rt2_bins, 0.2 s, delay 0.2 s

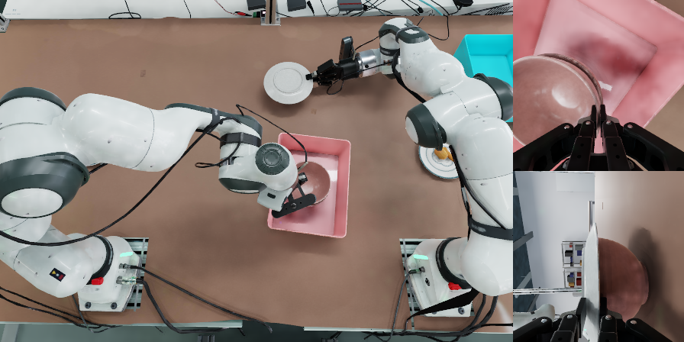R 635 -142 79, -18 98 -13, 2 -13 -99, 18. L 208 -52 105, 7 -17 -98, -35 92 -19, 7. Camera -44 25 1046, 32 2 -95, 1 -100 -2

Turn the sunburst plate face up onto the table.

0 128 128 134 141 130 128 255 128 128 129 129 127 128 150
